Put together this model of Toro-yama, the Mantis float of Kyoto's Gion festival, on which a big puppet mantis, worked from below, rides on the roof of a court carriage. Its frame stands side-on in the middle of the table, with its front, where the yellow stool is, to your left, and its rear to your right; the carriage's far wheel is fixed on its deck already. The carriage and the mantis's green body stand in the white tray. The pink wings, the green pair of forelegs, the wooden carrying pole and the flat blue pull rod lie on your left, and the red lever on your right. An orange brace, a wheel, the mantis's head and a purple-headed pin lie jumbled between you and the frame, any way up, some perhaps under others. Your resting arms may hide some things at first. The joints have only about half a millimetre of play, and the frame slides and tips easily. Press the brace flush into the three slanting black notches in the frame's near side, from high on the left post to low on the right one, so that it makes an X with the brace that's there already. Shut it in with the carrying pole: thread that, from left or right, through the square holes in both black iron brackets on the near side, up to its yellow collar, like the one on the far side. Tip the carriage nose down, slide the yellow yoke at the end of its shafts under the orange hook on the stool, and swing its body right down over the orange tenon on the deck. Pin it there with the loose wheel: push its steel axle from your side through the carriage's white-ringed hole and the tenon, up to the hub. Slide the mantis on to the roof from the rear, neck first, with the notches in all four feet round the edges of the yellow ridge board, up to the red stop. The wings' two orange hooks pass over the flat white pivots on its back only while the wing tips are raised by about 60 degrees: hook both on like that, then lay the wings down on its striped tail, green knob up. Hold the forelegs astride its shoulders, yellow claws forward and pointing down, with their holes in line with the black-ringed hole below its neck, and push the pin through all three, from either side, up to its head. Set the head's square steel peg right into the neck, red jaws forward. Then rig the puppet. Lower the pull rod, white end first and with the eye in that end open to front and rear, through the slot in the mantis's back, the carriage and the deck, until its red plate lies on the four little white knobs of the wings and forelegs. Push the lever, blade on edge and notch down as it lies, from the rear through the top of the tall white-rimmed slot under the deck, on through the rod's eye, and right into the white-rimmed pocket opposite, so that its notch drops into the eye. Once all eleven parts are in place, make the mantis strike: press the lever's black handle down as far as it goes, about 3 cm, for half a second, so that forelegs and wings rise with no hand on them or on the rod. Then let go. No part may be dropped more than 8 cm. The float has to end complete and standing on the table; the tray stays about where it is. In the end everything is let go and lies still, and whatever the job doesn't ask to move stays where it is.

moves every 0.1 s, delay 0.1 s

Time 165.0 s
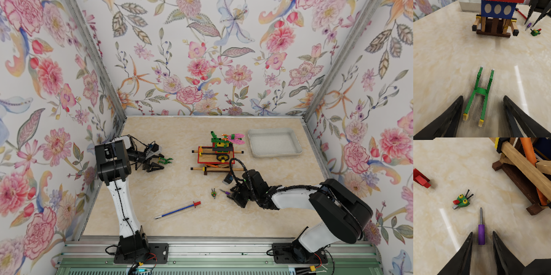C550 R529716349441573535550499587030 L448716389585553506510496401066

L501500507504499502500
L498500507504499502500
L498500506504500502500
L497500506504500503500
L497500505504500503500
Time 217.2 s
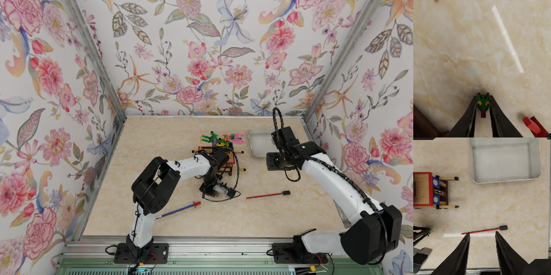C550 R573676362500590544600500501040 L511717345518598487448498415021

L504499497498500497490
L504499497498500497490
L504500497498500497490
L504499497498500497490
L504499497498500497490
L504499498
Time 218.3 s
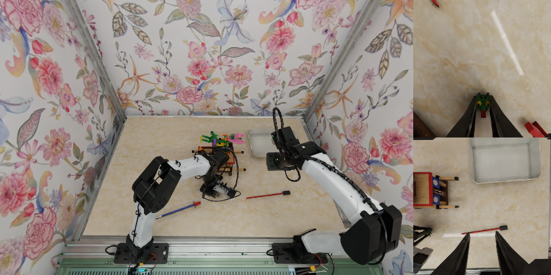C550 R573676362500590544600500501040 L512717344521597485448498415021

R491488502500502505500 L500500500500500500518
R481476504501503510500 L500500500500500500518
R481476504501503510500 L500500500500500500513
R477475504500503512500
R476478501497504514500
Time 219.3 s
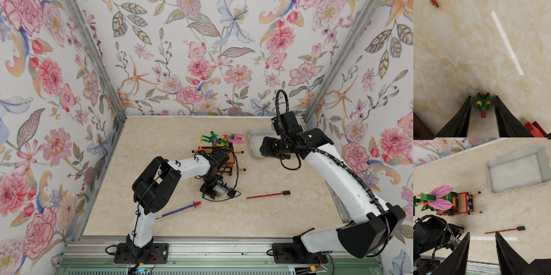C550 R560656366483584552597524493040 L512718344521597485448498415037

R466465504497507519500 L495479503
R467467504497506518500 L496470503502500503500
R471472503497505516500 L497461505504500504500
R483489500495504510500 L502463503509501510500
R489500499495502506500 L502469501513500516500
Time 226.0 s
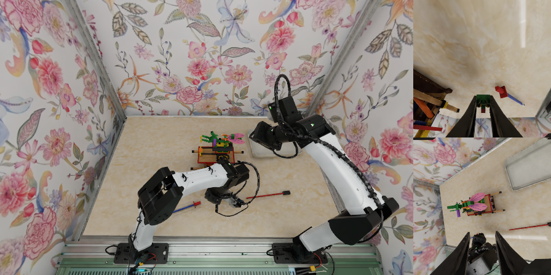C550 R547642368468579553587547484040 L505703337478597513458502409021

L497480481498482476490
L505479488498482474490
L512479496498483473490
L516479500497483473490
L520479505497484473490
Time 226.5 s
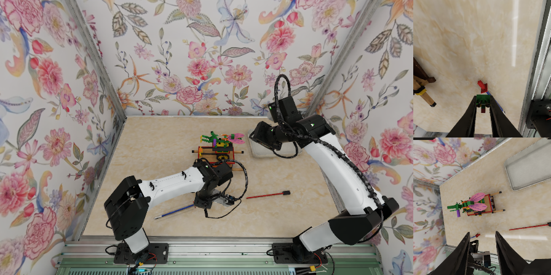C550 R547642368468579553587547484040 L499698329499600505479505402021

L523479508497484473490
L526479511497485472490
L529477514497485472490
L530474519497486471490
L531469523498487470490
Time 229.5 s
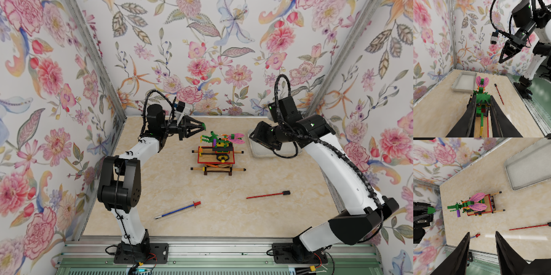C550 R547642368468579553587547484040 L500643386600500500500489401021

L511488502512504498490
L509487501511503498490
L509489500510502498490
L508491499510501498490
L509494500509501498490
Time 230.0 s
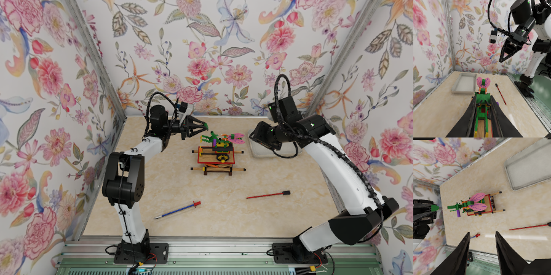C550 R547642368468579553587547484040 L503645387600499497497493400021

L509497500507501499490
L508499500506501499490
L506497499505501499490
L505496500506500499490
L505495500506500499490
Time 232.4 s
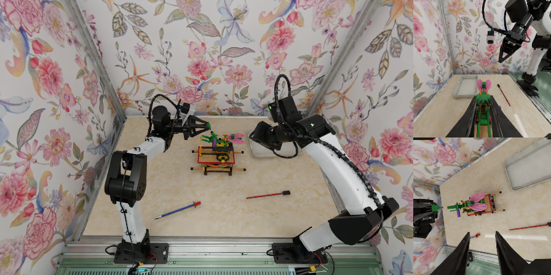C550 R547642368468579553587547484040 L505644387600498496496501400021

L502509498
L502509497500502500490
L502508496
L501508496
L501507496
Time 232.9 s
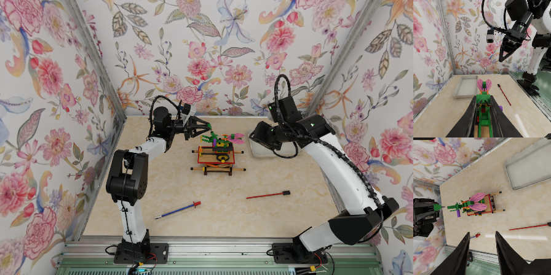C550 R547642368468579553587547484040 L506645387600497495495502400021

L500506496
L500507496
L500507496
L500507496
L501506497
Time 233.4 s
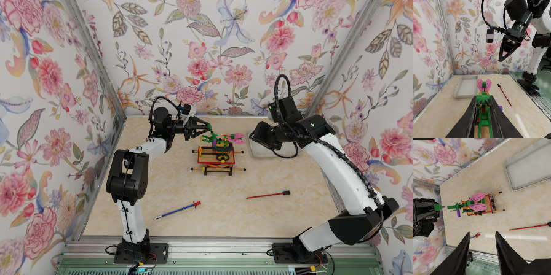C550 R547642368468579553587547484040 L506646387600497495495502400021

L500503498
hold
hold
hold
hold
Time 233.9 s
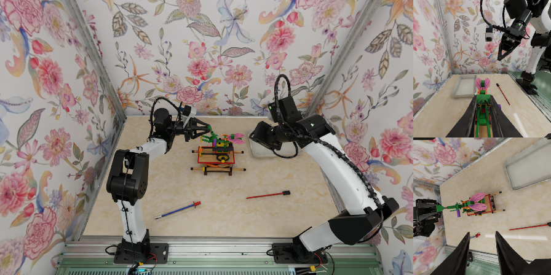C550 R547642368468579553587547484040 L506647386600498494494501400021

hold
L501502501
L501504501500499499490
L501503501
L501502501
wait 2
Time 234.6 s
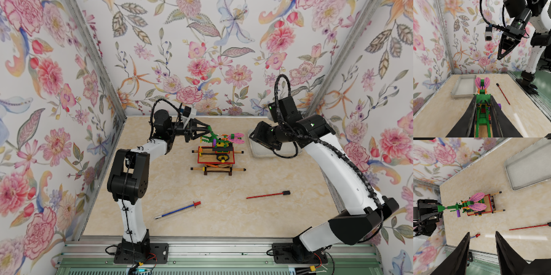C550 R547642368468579553587547484040 L506648386600497493493501400021

L501500502
L501500502
L501500502
hold
hold
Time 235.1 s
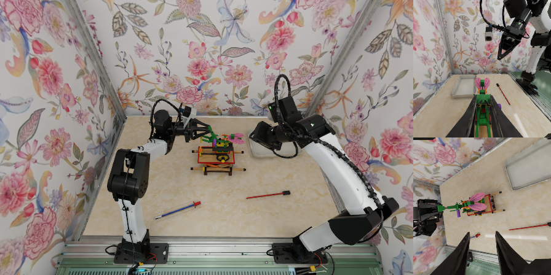C550 R547642368468579553587547484040 L506648386600497494494501400021

hold
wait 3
L501502500
L501504500
L502505500
L502506500
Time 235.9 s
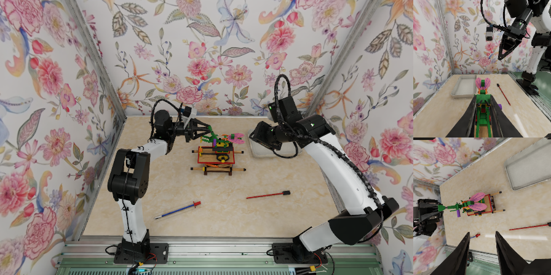C550 R547642368468579553587547484040 L507648386600497494494501400021

L502506500
L502506500
L501504500
L501503500
L501503500
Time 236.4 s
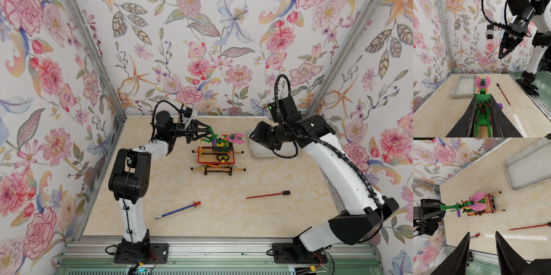C550 R547642368468579553587547484040 L507650386600497494494500400021

L501503500
L501503500
L501503499
L501503499
L500503499
L500503500
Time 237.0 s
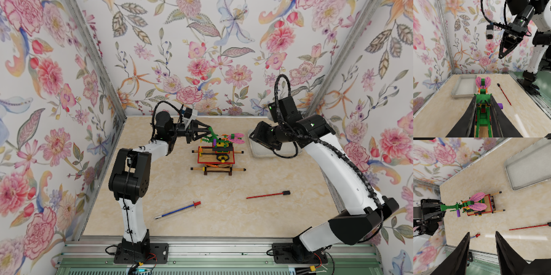C550 R547642368468579553587547484040 L507650386600497494494501400021

L500502500
L500502500
L500502500
L500502500
L500502500
L500502500
L500502500
L500502500
L500502500
L500502500
L500502500
L500502500
L500502500
L500501500499500500514
L500501500500500500513
L500500500500500500510
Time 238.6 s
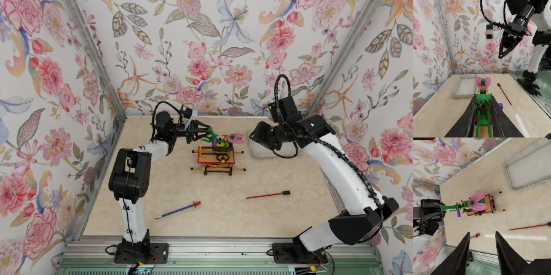C550 R547642368468579553587547484040 L507651386600497494494500400028

L499493500503500499500
L486487500506499499500
L473487501506499499500
L466482493504498499500
L461476484501498499500
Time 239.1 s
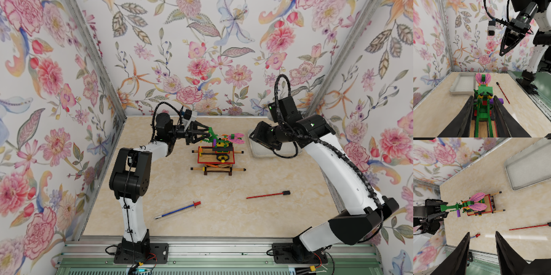C550 R547642368468579553587547484040 L505653387600497495495497400033

L468469469499498500500
L476457458500498500500
L480452454501498500500
L486463453496496501500
L490479454489494501500
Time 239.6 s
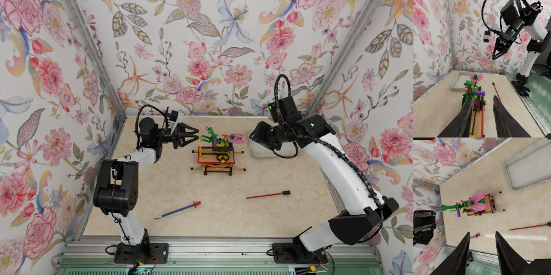C550 R547642368468579553587547484040 L494645376600497501501492400033

L494491462487494502500
L504499473485491503500
L513505481483489504500
L523515488479488505500
L529520493478487507500
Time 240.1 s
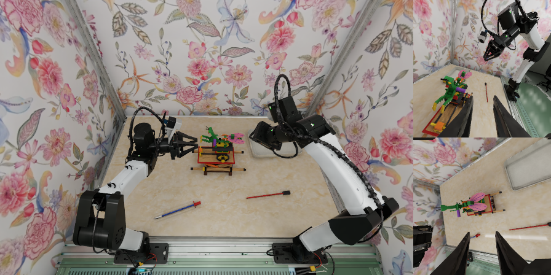C550 R547642368468579553587547484040 L496642363600501509509473404033

L527526495481487511500
L523530493483488515500
L512520494490490512500
L508520491493492514500
L507520487495493516500
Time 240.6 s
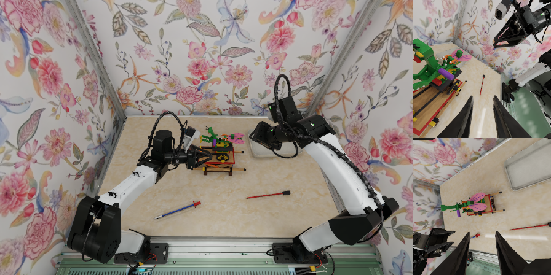C550 R547642368468579553587547484040 L507655359597520516524451416033

L505512488498495512500
L504512483499497514500
L501513482499498516500
L500507486501498513500
L499508482501500515500
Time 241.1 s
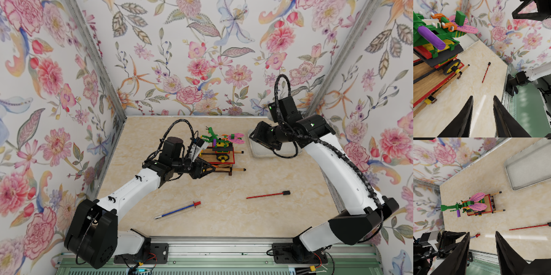C550 R547642368468579553587547484040 L510668352589543516538449423033

L496508480502500516500
L496501485503500512500
L494502481503502514500
L491505479503502516500
L487508474503504519500
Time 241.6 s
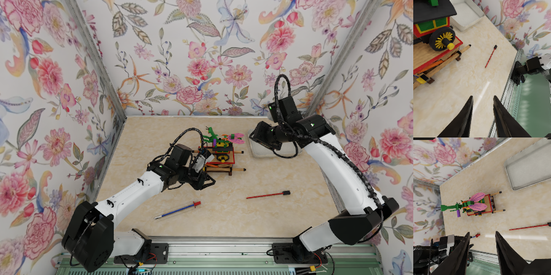C550 R547642368468579553587547484040 L509678343577562511548454425033

L484509470503506521500
L478507473503507521500
L476505474504508522500
L474503476504509521500
L473501478504510521500
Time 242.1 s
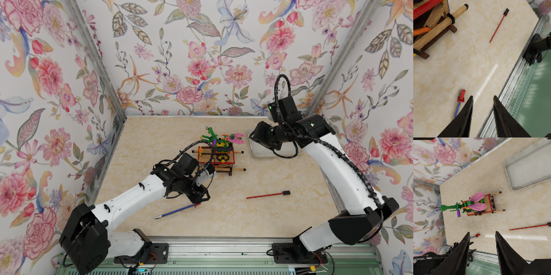C550 R547642368468579553587547484040 L503687330556583502552467421033

L474501483504510521500
L476502487504511521500
L481504493504511522500
L484508499503511523500
L491510509502511523500
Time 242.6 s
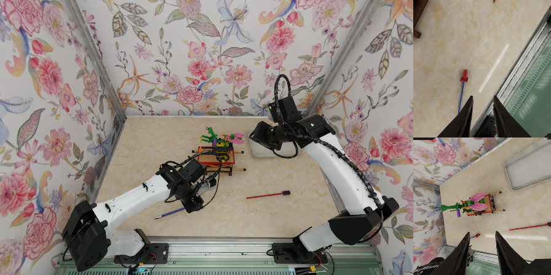C550 R547642368468579553587547484040 L494692322529596497547483413033

L497511517502511522500
L502511522502510518500
L504509521502510514500
L504506519502508511500
L504503516501507508500
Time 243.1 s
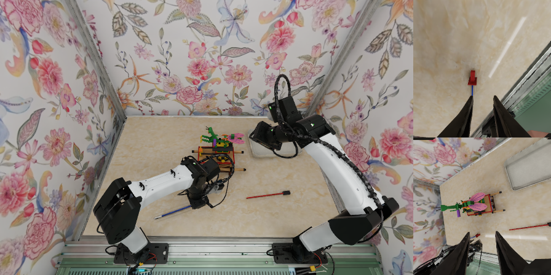C550 R547642368468579553587547484040 L494700328502600494538494408033

L504500512501505505500
L502499509501504504500
L502498507501503503500
L503499508501503503500
L504500508500503503500
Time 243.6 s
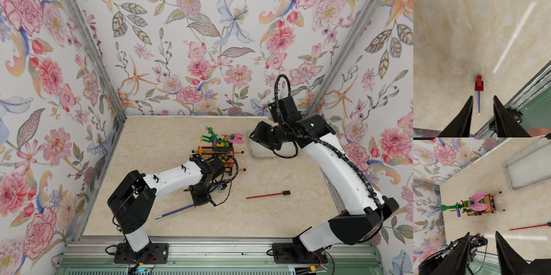C550 R547642368468579553587547484040 L494703331494600494533497406033

L504500508500503503500
L504499507500503503500
L503497504
L502495503
L502493501
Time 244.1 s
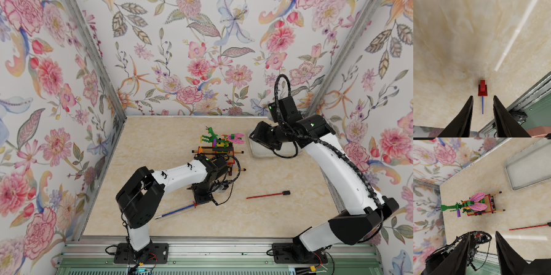C550 R547642368468579553587547484040 L495706333489599494530498404033

L502493502
L502493502
L502494502
L502495501
L500497500
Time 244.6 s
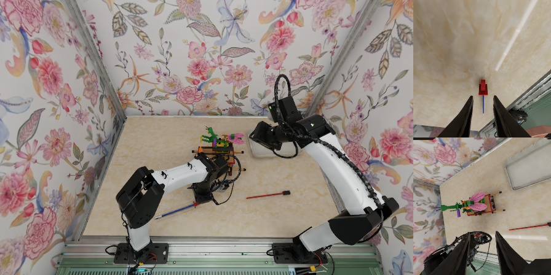C550 R547642368468579553587547484040 L496705334489599495529498404033

hold
hold
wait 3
L499509500
L498516500500499500500
L497522500
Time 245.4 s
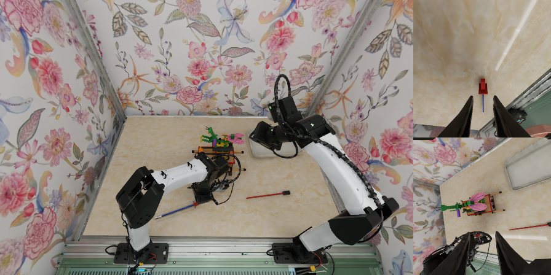C550 R547642368468579553587547484040 L496705334489599494529498404033

L496525499
L497524499
L498521500
L499517500
L499516500
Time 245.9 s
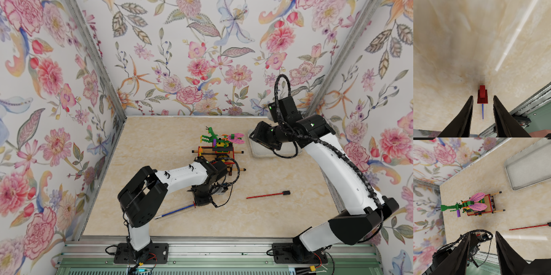C550 R547642368468579553587547484040 L495710333489599494529498404033

L498516500
L497517499
L496517498
L496515498
L497512499
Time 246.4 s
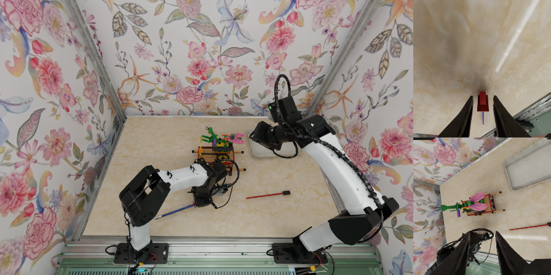C550 R547642368468579553587547484040 L495713333489599495529498404033

L497509499
L497509499
L496508499
L496508498
L496507498
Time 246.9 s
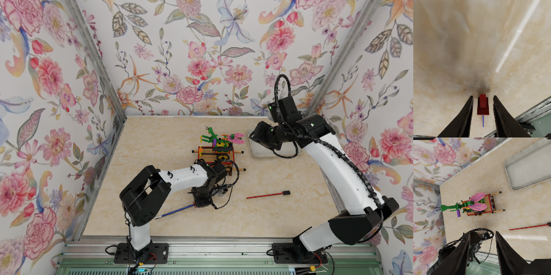C550 R547642368468579553587547484040 L495715333489599495529498404033

L498504500
L499502501
hold
hold
hold
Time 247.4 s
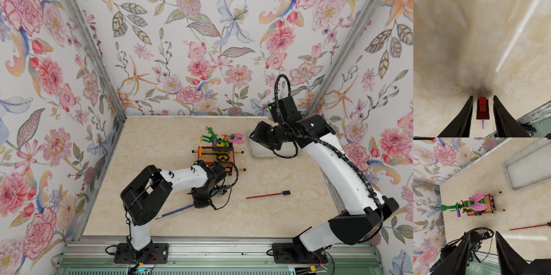C550 R547642368468579553587547484040 L494716333489599494529498404033

hold
hold
L500500499500499500467
L500500500500499500467
L500499500500499500486
L500499500500500500492
